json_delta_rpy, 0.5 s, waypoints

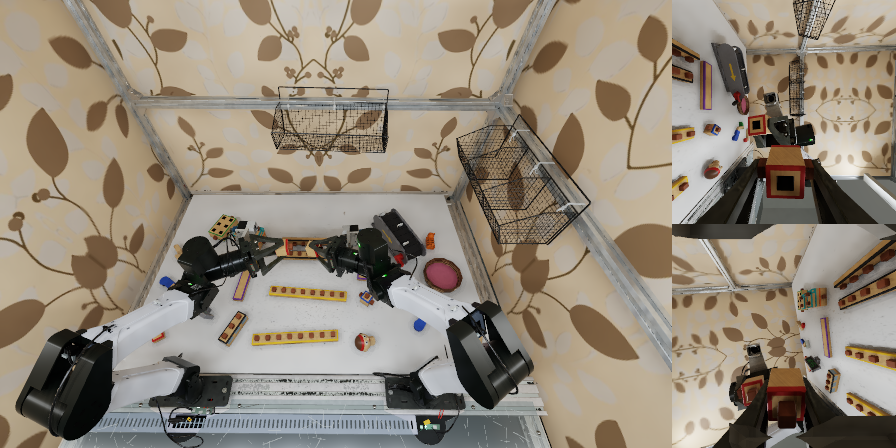R 312 -14 232, 44 87 -22, -16 -16 -97, 31. L 284 72 274, 37 -93 0, -2 -1 100, 53. Camera -112 -76 867, 63 1 -78, 1 -100 0

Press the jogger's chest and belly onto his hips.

{"right": {"position": {"x": 8.8, "y": -61.1, "z": -105.9}, "rotation": {"roll": -37.3, "pitch": 14.9, "yaw": -18.6}, "grip": 0.06}, "left": {"position": {"x": -1.2, "y": 0.4, "z": -1.4}, "rotation": {"roll": 0.1, "pitch": 0.2, "yaw": -0.2}, "grip": 0.30}}
